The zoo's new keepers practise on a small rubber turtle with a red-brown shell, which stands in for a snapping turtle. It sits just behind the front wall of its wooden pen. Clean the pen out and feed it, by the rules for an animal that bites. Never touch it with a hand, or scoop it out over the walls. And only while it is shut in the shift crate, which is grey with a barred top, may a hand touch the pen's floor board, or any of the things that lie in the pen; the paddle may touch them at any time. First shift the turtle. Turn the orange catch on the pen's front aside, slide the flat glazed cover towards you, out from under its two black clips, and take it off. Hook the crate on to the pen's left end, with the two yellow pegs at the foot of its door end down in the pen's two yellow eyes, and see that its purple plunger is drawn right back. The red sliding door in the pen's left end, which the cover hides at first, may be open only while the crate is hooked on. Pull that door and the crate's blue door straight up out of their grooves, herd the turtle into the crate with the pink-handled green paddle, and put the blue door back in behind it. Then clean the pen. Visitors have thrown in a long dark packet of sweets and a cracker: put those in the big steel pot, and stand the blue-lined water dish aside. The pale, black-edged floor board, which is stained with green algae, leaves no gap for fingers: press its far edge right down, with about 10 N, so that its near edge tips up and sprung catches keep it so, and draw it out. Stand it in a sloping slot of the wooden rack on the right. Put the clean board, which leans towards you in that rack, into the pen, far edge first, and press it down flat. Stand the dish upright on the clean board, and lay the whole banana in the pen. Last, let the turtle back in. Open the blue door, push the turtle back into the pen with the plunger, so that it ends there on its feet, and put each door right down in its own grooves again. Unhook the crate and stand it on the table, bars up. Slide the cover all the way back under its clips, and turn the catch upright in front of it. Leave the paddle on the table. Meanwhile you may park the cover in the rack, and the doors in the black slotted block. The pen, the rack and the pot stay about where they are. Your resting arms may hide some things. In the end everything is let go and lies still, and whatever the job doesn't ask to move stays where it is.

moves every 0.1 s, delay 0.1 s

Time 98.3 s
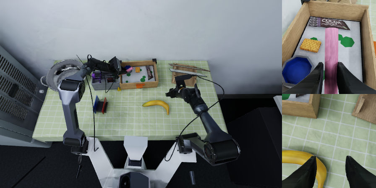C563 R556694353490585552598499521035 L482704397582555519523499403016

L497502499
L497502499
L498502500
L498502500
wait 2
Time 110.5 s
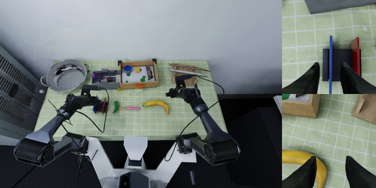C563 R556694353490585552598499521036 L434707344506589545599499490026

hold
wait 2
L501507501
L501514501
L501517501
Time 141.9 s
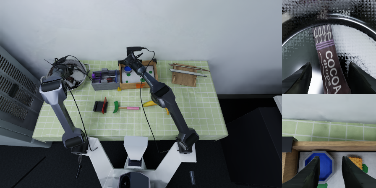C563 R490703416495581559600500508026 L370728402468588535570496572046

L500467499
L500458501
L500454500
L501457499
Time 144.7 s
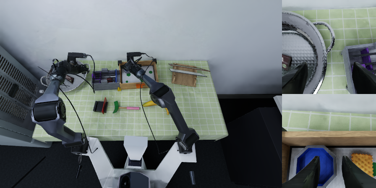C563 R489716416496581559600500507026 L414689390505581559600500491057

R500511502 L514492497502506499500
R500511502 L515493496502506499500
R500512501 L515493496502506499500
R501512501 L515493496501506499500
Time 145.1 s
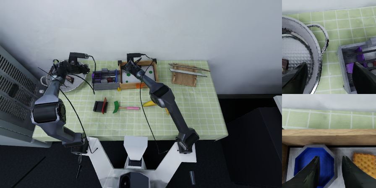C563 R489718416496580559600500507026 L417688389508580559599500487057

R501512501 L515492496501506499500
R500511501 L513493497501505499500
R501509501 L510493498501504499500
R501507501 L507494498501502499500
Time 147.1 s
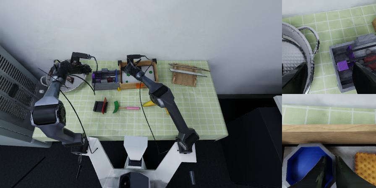C563 R489721416496580559600499507010 L421686389512580559598500481057

R501489499
R501479499
R501465499
R501454499
R500453498
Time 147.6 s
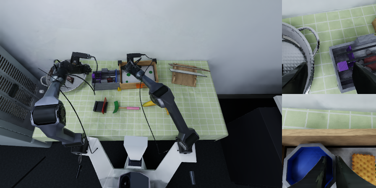C563 R490714417497580560600499507010 L421686389512580559598500481057

R501458497
R501474497
R501486497
R500494497
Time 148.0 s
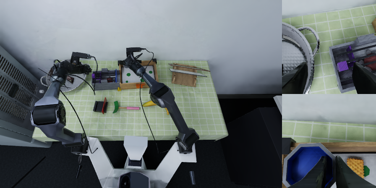C563 R490705417497580560600499507010 L421686389512580559598500481057

R500497497
R500497498
R499497498
R500496498
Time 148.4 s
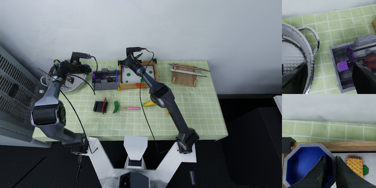C563 R490705416497580560600499507010 L421686389512580559598500481057

R500496499
R500496500
R500497500
R500499500
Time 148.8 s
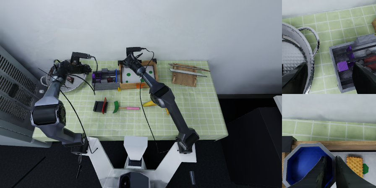C563 R489704416496580559600499507010 L421686389512580559598500481057

hold
hold
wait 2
R500495487
R500489474499499500491
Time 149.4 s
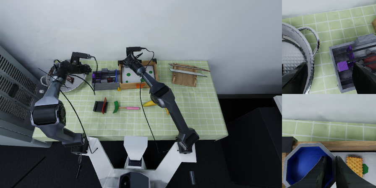C563 R490704415497581559600499507010 L421686389512580559598500481057

R497489463500497501491
R494491460502495501491
R494495466503494501491
R495500466502494501491
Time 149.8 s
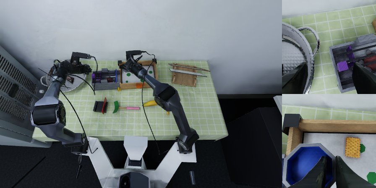C563 R489700401494582557599499512010 L421686389512580559598500481057

R495501464502493501491
R495502460502493501491
R495501472502494501492
R494501472502494501492
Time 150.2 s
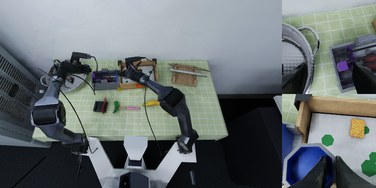C563 R488701388490582557598499519009 L421686389512580559598500481057

R495501468501493501492
R496502461501493501492
R496502472501495501492
R494503471501494501492
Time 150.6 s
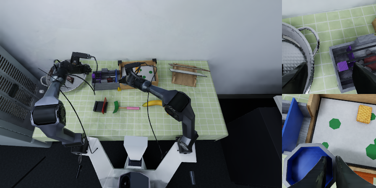C563 R487701377486582556597499525009 L421686389512580559598500481057

R495504468501494500492
R496513468501494500492
R495520471501494501492
R496532482501496501492
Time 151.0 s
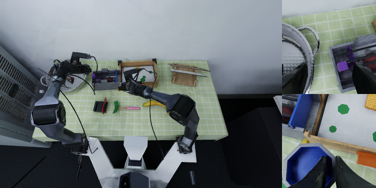C563 R487704367483581555595499531009 L421686389512580559598500481057

R497539491
R497534497
R497537499
R498537500
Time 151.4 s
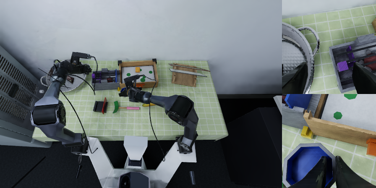C563 R487713365481581556595500532009 L421686389512580559598500481057

R498536499
R498527499
R499523499
R499521499
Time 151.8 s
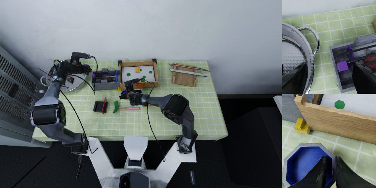C563 R486721365481580557595500532009 L421686389512580559598500481057

R499522498
R500521498
R500519498
R500515498
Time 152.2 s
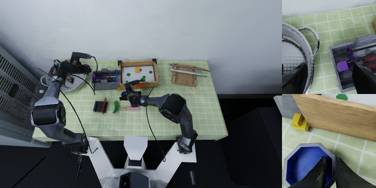C563 R486726365481580557595500532009 L421686389512580559598500481057

R500515498
R501516498
R501517498
R501515498
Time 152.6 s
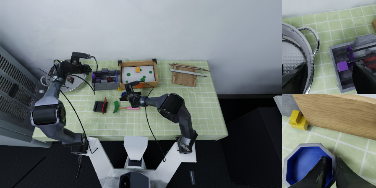C563 R486728365480580557595500532009 L421686389512580559598500481057

R501511498
R502509498
R502508497
R502508497
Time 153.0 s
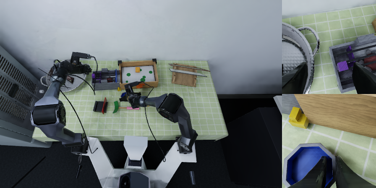C563 R486729365480580557594501533009 L421686389512580559598500481057

R502508498
R501507498
R501505499
R500502499
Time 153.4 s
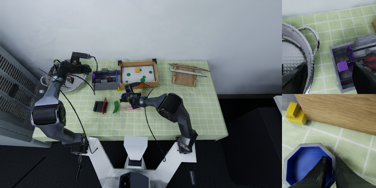C563 R486731365480580556594500533009 L421686389512580559598500481057

R500502499
R500502499
R501502499
R501502499
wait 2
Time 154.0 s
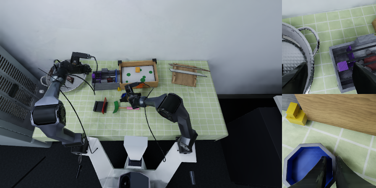C563 R486730365480580556594500533009 L421686389512580559598500481057

hold
R500501499500500500518
R500501500500500500518
R501500500500500500513
R500498500
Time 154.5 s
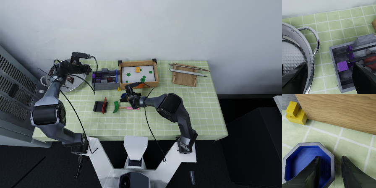C563 R486731365480580556594500533026 L421686389512580559598500481057

R500484500 L514503504
R501471500 L527506509
R500469500 L526506510
R501463503 L527509513
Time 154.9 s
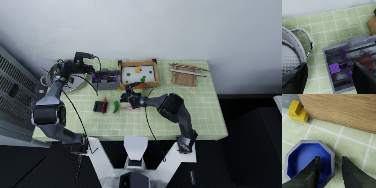C563 R486728363480582554594500534026 L428687390513580559598500479057

R503460505 L530510515500497500500
R504456505 L536511517500497500500
R503464505 L527509513
R511469506 L527509513
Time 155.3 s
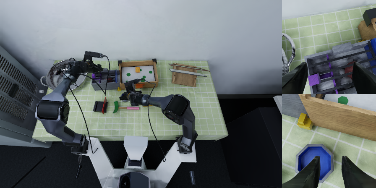C563 R487718363480581555594500535026 L439690393512580558598500480057

R519473507 L531509514500498499500
R526473509501502500500 L537510517
R523479508 L528509513
R528481507 L528509513501497500500
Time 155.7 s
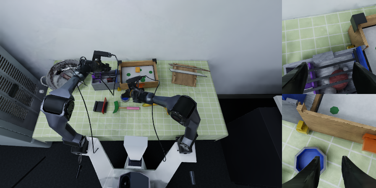C563 R492712365480581555594500534026 L450693397512581558598499481057

R534481507 L531509515
R541480509500501499500 L537510517
R531482508 L528509513
R529482508 L528510512499498500500
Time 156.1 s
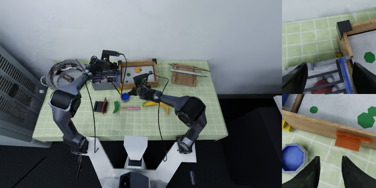C563 R503709366483582554594498533026 L461695401511580559599499483057

R531481507 L531511512
R537479508 L535513514
R528482507 L528512509
R528481507501499502474 L527512510
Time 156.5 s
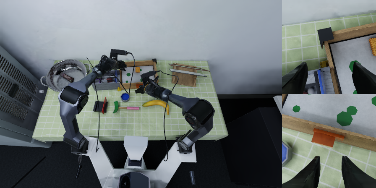C563 R514705367483583553594498533026 L472698405511580559599499484057

R531480508501499502474 L530512512499498501500
R537478509501500501488 L535512514
R528482507 L527511509
R529483506 L527512509499498501500
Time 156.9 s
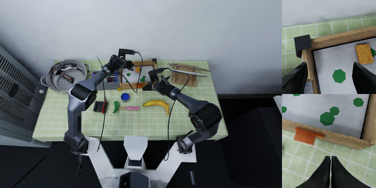C563 R524701370482583553594499534000 L483701409510580559599499485057

R531483505 L528511511499497501500
R533483505 L528511512499497501500
R528484504 L525511509
R519487502 L516509505
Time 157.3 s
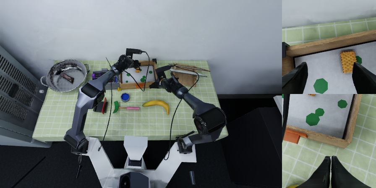C563 R534698371482583553594499534000 L493703412509581558599499486057

R516488502 L511507505
R514489502 L510507505
R514489502501499500500 L509506505
R512488502 L508507504
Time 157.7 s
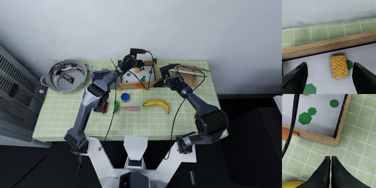C563 R538697372482583552594499534000 L498704414509581558599499487057

R510488502 L507506503
R509487503 L506506503
R508486504 L506505503
R509486504 L506505503499499501500
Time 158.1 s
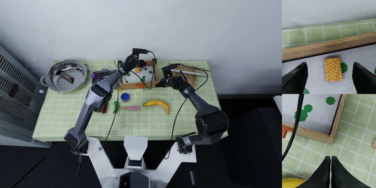C563 R541697372482584551594498535000 L501705415509581558599499487057

R506486504502501502500 L503505502
R504487503502501502500 L500505500
R502487503503501502500 L499505500
R501487503503500501500 L499504500
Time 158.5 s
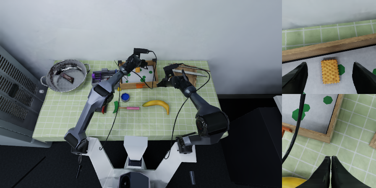C563 R542697372482584551594499535000 L502706416508581558599499487057

R501487503503500501500 L499504500
R501488503503500501500 L499504500
R501490503 L499503500
R500494502 L500502500
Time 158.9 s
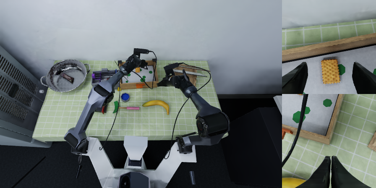C563 R543694372482583552594499535000 L502707416508581558599499488057

R500497501
hold
hold
hold
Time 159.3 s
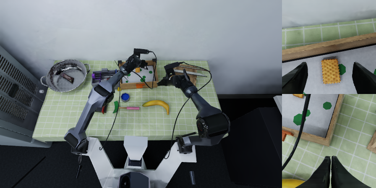C563 R543694372481583553594499535000 L502707416508581558599500488057

L500512500
L500522500
L501524500500499500500
L501520501
L502517502
